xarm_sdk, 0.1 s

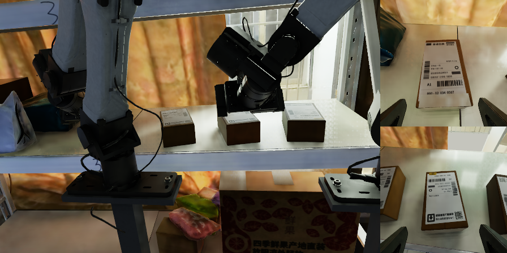R 206 2 106, 84 16 -51, 19 -98 0, 92. L 240 392 85, 85 13 -51, 15 -99 0, 91. Camera -416 8 296, 92 18 -35, 17 -98 -8
right.set_servo_cartesian([206.2, 2.5, 106.2, 179.6, -59.1, 11.4])
right.set_gripper_position(844)
left.set_servo_cartesian([240.3, 392.4, 84.7, 179.9, -59.1, 8.7])
left.set_gripper_position(841)

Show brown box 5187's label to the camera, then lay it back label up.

finish()
